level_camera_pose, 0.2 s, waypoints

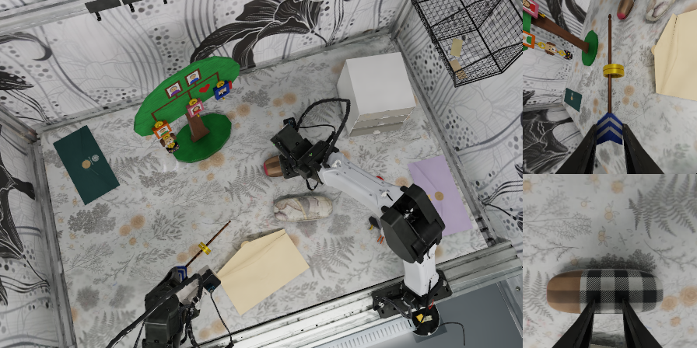R 94 1062 351, -7 94 33, 97 -2 26, 37. L -182 921 35, -2 71 70, 59 58 -57, 31. Camera 1112, 0 96 28, 100 0 0
R524766338493594533597498526037 L454730259498571570559558443031

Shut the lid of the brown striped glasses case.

R523767337492594534597499524036 L454730259498571570559558443000
